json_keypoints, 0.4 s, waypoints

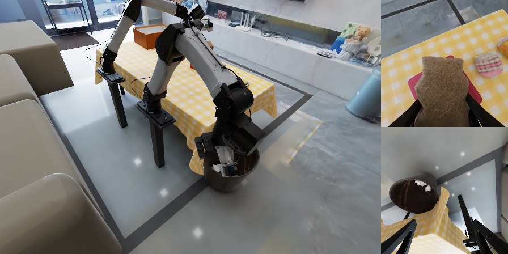R -4 -597 63, 8 13 -99, -87 49 0, 94. L 528 -5 143, 56 -24 -80, -40 -92 0, 62. Camera -350 -814 553, 52 51 -68, 74 -68 5
{"right": {"points": [-12.8, -613.4, 181.3, 46.1, -625.2, 62.8, -53.8, -569.6, 62.7]}, "left": {"points": [461.6, 24.3, 238.4, 511.8, -42.1, 142.8, 544.9, 32.9, 143.2]}}

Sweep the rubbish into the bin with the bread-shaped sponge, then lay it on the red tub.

{"right": {"points": [-12.8, -613.4, 181.2, 46.2, -625.3, 62.7, -53.9, -569.5, 62.6]}, "left": {"points": [461.4, 26.1, 232.5, 514.1, -34.4, 137.1, 541.8, 27.4, 137.3]}}
